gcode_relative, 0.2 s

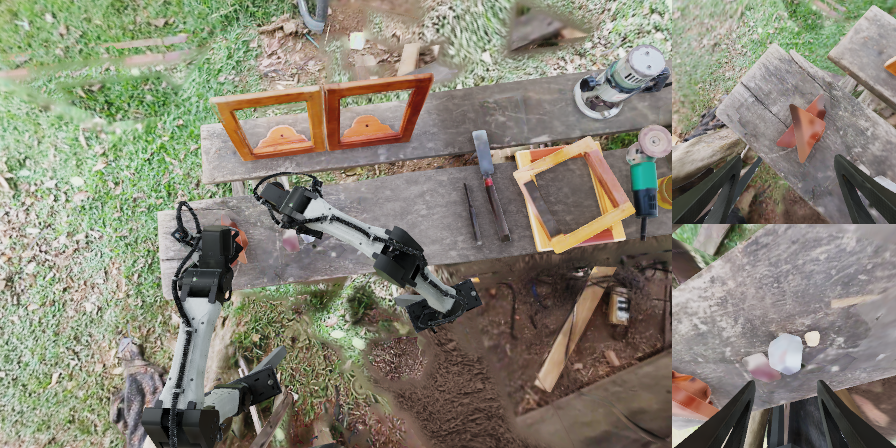R 356 -33 78, -1 0 -100, -64 -77 1, 64. L 364 220 168, 45 25 -86, 44 -90 -3, 93. Camera 154 -36 1093, 17 -7 -98, -38 -92 0

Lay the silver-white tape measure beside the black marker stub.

T1 G91 G1 X0.0 Y2.5 Z-16.1 A0.0 B0.0 C0.0 S65.0
T2 G91 G1 X0.0 Y0.0 Z0.0 A0.0 B0.0 C0.0 S93.9
